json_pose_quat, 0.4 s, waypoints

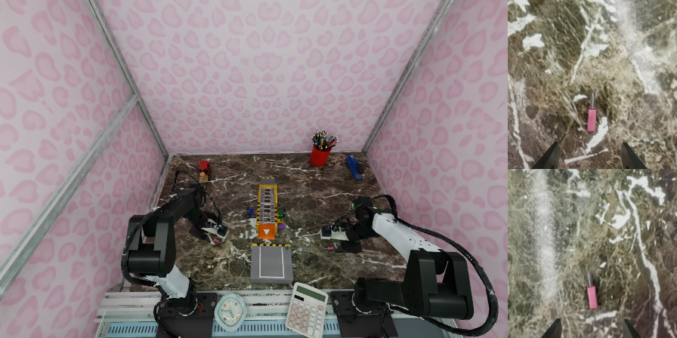R 190 -256 52, 2 34 -94, 100 -8 0, 52. L 236 241 53, -14 -30 -94, -91 42 0, 51. Camera -122 59 876, 65 1 -76, -1 -100 -2
{"right": {"position": [0.190, -0.256, 0.052], "rotation": [0.120, -0.725, -0.667, -0.127], "gripper": 0.052}, "left": {"position": [0.236, 0.241, 0.053], "rotation": [0.142, 0.529, -0.831, 0.092], "gripper": 0.051}}

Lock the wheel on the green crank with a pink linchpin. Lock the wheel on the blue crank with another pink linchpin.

{"right": {"position": [0.191, -0.253, 0.042], "rotation": [0.120, -0.688, -0.705, -0.121], "gripper": 0.031}, "left": {"position": [0.235, 0.238, 0.043], "rotation": [0.142, 0.532, -0.830, 0.092], "gripper": 0.031}}
